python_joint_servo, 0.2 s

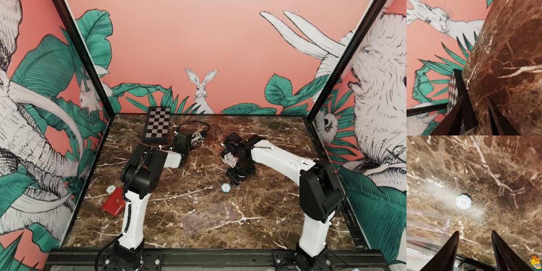R joints 36 109 85 -66 -3 1, 285 -91 82, -2 4 -100, 56 -83 -5, 56. L joints -22 126 71 27 -20 54, 548 144 58, 90 1 -44, -39 -45 -80, 39. Camera -124 67 878, 64 -1 -77, 0 -100 2
right.servo_j([0.628, 1.900, 1.482, -1.144, -0.048, 0.021])
right.gripper.move(0.056)
left.servo_j([-0.381, 2.194, 1.232, 0.480, -0.349, 0.937])
left.gripper.move(0.039)

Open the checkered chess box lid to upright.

right.servo_j([0.645, 1.954, 1.526, -1.142, -0.084, -0.022])
right.gripper.move(0.055)
left.servo_j([-0.383, 2.243, 1.256, 0.526, -0.365, 1.028])
left.gripper.move(0.038)
